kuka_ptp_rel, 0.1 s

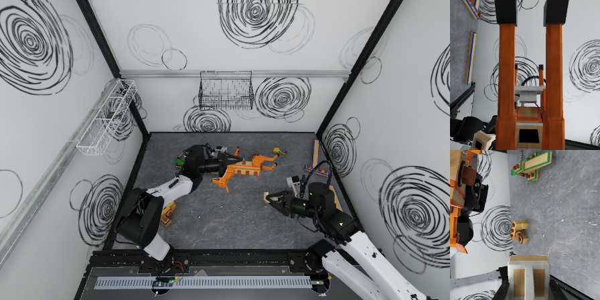R joints 26 36 34 -27 -32 65, 179 -116 215, 43 80 -42, -6 -44 -90, 30. L joints -25 92 52 36 58 -101, 319 -1 264, 12 -99 -2, 24 1 97, 32. Camera -126 65 886, 64 -1 -77, 0 -100 1

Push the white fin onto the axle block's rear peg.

R: PTP_REL {A1 -1.75, A2 -2.57, A3 -1.74, A4 3.90, A5 -1.79, A6 6.57}
R: GRIP(18.2)
L: PTP_REL {A1 -0.47, A2 -2.27, A3 -1.85, A4 -0.66, A5 0.08, A6 0.31}
L: GRIP(18.0)
